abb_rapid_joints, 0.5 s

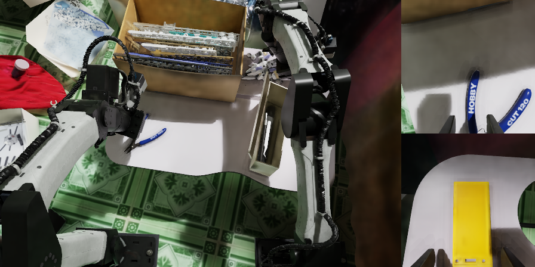R joints 8 154 139 -80 34 101, 498 -250 21, 0 -57 -82, -100 3 -2, 61. L joints -1 87 48 -31 6 16, 316 193 51, 33 -12 -94, -32 -95 1, 29. Camera 56 -2 729, 32 3 -95, 3 -100 -2
T_ROB_R: MoveAbsJ [7.6,154.0,138.7,-80.1,34.1,101.2], vmax, fine, tool0;
T_ROB_R: g_MoveTo 61.4;
T_ROB_L: MoveAbsJ [-1.4,87.1,47.9,-31.1,6.3,16.2], vmax, fine, tool0;
T_ROB_L: g_MoveTo 29.0;

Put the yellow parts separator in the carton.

T_ROB_R: MoveAbsJ [7.6,155.1,137.8,-79.3,34.3,101.2], vmax, fine, tool0;
T_ROB_R: g_MoveTo 59.3;
T_ROB_L: g_MoveTo 28.8;
